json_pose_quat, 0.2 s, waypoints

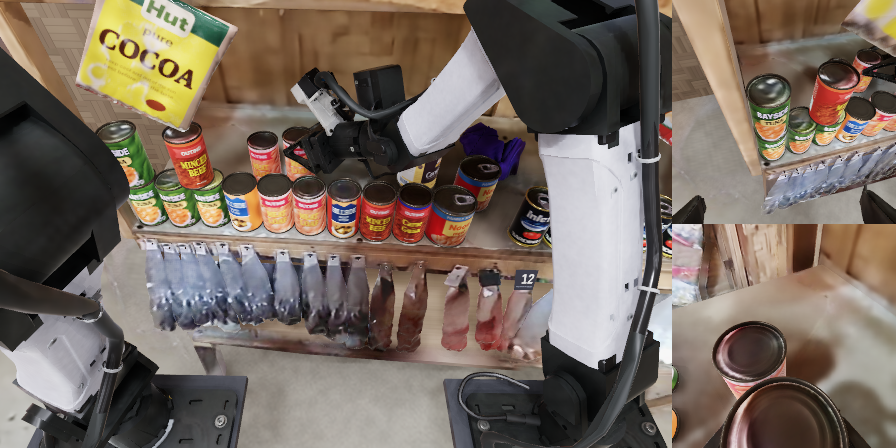R 432 86 85, 47 79 -39, 86 -51 -2, 54. L 203 355 222, 84 -26 -48, -29 -96 1, 85. Camera -129 12 494, 67 1 -74, 2 -100 0
{"right": {"position": [0.432, 0.086, 0.085], "rotation": [0.280, -0.728, -0.406, -0.476], "gripper": 0.054}, "left": {"position": [0.203, 0.355, 0.222], "rotation": [0.079, 0.850, -0.127, 0.505], "gripper": 0.085}}

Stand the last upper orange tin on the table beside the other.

{"right": {"position": [0.435, 0.089, 0.082], "rotation": [0.282, -0.717, -0.410, -0.488], "gripper": 0.042}, "left": {"gripper": 0.086}}
